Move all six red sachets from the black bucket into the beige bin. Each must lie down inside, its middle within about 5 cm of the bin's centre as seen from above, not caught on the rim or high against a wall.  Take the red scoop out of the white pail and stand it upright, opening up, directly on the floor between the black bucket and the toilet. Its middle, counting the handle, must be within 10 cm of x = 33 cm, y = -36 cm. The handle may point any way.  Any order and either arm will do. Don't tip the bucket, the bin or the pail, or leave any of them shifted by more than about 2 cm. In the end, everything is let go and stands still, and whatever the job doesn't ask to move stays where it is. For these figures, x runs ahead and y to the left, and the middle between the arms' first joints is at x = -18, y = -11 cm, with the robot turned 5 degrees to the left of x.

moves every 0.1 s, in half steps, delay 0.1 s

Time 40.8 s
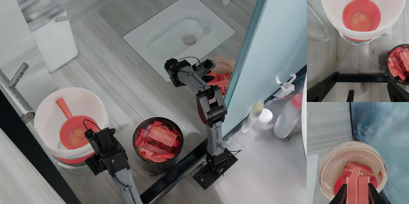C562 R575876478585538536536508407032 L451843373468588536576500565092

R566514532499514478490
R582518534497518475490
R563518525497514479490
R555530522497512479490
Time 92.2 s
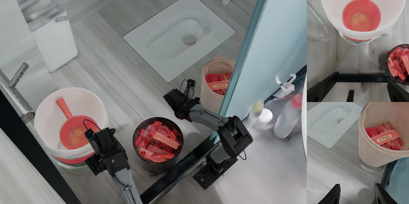C562 R549893459526567570595496468052 L451843373468588536576500565092

R460544452477444493500
R458542452477444493500
R458544452477444493500
R456544451477442493500
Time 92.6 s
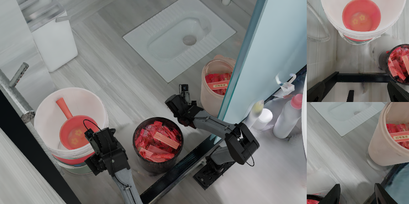C562 R543895454509572569600493495052 L451843373468588536576500565092

R457546449477442495500
R457544447479442495500
R455544447479442495500
R455544447479442495500
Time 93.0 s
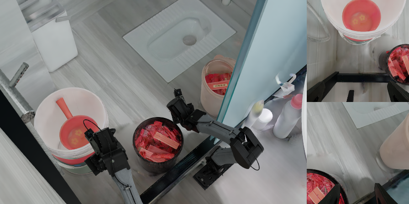C562 R536897449491577564597492522052 L451843373468588536576500565092

R455544445479442495500
R457542445478440497500
R459540448478440497500
R464538452478440497500
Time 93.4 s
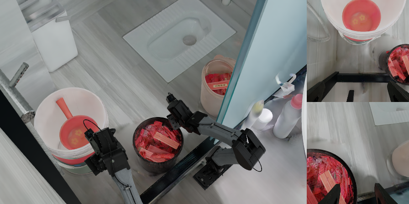C562 R528900444476581554588494548052 L451843373468588536576500565092

R472538458478440497500
R477538462476440497500
R479538463476442497500
R464548452478450497500
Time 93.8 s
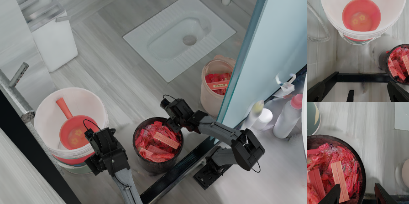C562 R523903440465585539571497570052 L451843373468588536576500565092

R445550446482460499500
R454544455486474500500
R465564461486486498500
R472582468487494494500
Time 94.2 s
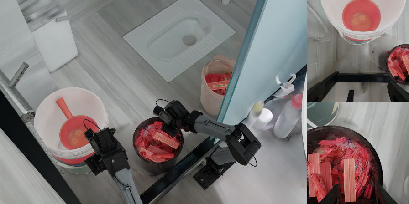C562 R515907436459586529557500582052 L451843373468588536576500565092

R479606463481498489500
R495592467482502487500
R505584479485506490500
R506576489491506493500
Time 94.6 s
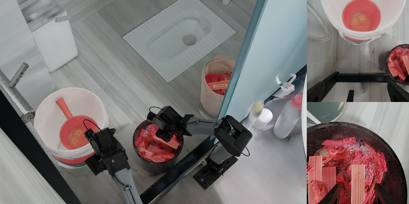C562 R509917433458588524553502585052 L451843373468588536576500565092

R510580487489506492500
R517568482487504490500
R517560482489504492500
R514554486491502493500
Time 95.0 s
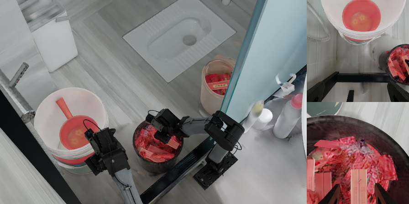C562 R508924433459588525554502584052 L451843373468588536576500565092

R516556484489502492500
R518554484489502492500
R518550484491502493500
R518550484491502493500
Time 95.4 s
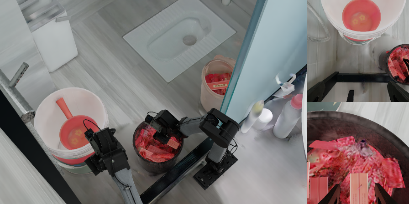C562 R507928434459588525554502584052 L451843373468588536576500565092

R520550485491502493500
R521548483489502492500
R523540483489502492500
R521534483491502493500
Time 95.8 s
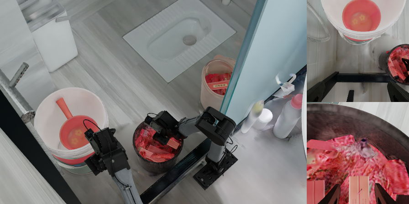C562 R507931434459588524554502584052 L451843373468588536576500565092

R520530485491502495500
R521530483491502495500
R521532483491502495500
R521532483491502495500
R518524486491502495500
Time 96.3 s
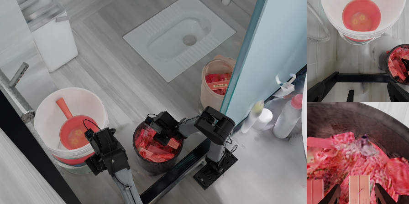C562 R508933433460589524554502584052 L451843373468588536576500565092

R509512491494502497500
R503506494
R503506494
R505506497
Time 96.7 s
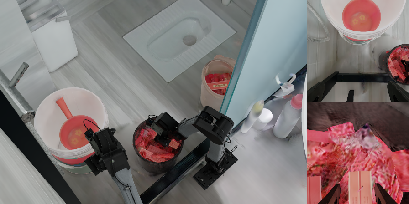C562 R509934433462590523555502583052 L451843373468588536576500565092

R505506497
R503506494
R503506494
R503506496
R503506496
R503506496
R503506496
R505504497498500498471
R505506497498500498471
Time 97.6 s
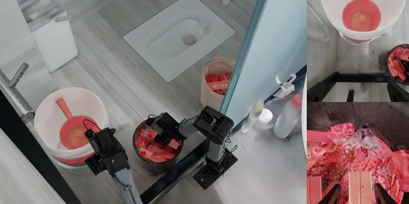C562 R509934432461589522555503583044 L451843373468588536576500565092

R506504499500500498486
R506504501500500498491
R506504499501500496491
R506504499501500496491
R506504499
R506504499
R506492501504500501490
R506478503505502505490
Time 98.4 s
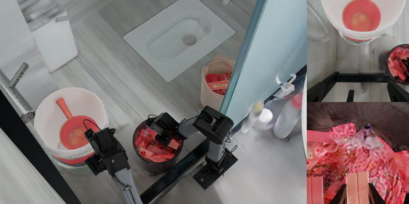C562 R508934432461589522555504583032 L451843373468588536576500565092

R506450501512502516490
R504420503521500525490
R501394506524502528490
R501386506524502528490
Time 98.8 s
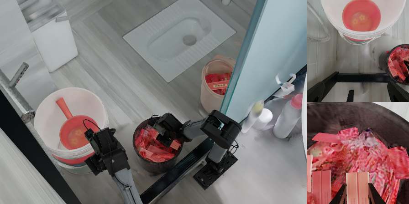C562 R509928431454585525554505584032 L451843373468588536576500565092

R499378508521502523490
R496374512519502519490
R492404515516502514490
R489434519514502512490
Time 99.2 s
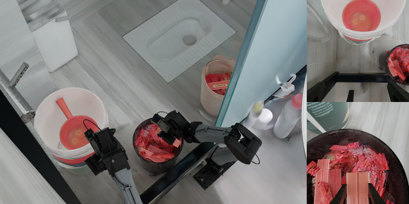C562 R510913430446579530554505584032 L451843373468588536576500565092

R487456520513504510490
R487456520513502510490
R487456520513502510490
R487456518513502510490
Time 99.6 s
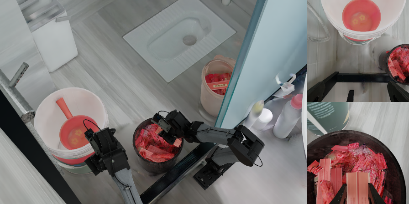C562 R510911430446578530554505584032 L451843373468588536576500565092

R487460518511502508490
R490470515507502505490
R495484507
R500494502
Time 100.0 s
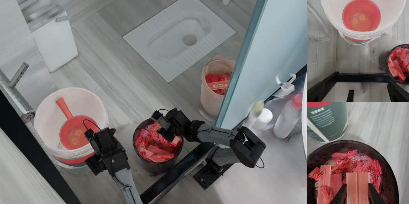C562 R508906432443575534554503584032 L451843373468588536576500565092

hold
hold
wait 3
R514492514504514501490
R528486528508530501490
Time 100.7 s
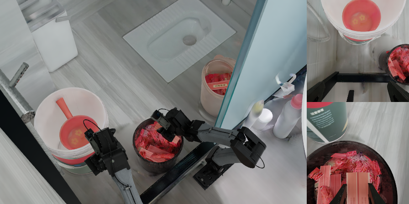C562 R509906432443575535555503584032 L451843373468588536576500565092

R540480542512544502490
R548484547510552501490
R554488548510556499490
R556486548510558499490
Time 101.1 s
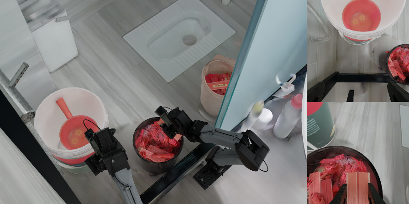C562 R514901438450571549569497573032 L451843373468588536576500565092

R555482550510560501490
R553476552512560504490
R553474552513560506490
R555478550514558504490
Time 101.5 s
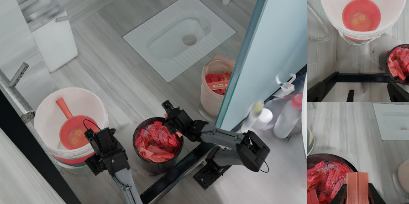C562 R523898444466568565585493552032 L451843373468588536576500565092

R558482549514560502490
R560482549514560502490
R562480549514560502490
R562478549514560502490
